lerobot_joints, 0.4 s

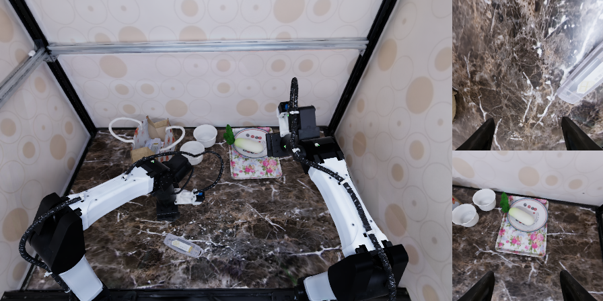R joints 10 81 86 -46 1 0, 393 -236 303, 74 12 -66, 17 -99 1, 71. L joints -39 99 78 -65 -5 45, 268 114 108, 11 3 -99, -99 -13 -11, 71. Camera -137 -69 882, 65 0 -76, -1 -100 0
{"right_j1.pos": 9.9, "right_j2.pos": 81.1, "right_j3.pos": 86.0, "right_j4.pos": -46.4, "right_j5.pos": 1.2, "right_j6.pos": -0.4, "right_grip.pos": 75, "left_j1.pos": -39.0, "left_j2.pos": 99.4, "left_j3.pos": 77.6, "left_j4.pos": -64.5, "left_j5.pos": -4.7, "left_j6.pos": 44.9, "left_grip.pos": 76}

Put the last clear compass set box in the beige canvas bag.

{"right_j1.pos": 9.9, "right_j2.pos": 81.1, "right_j3.pos": 86.0, "right_j4.pos": -46.4, "right_j5.pos": 1.2, "right_j6.pos": -0.4, "right_grip.pos": 76, "left_j1.pos": -52.1, "left_j2.pos": 96.2, "left_j3.pos": 64.4, "left_j4.pos": -59.3, "left_j5.pos": -0.4, "left_j6.pos": 61.2, "left_grip.pos": 76}
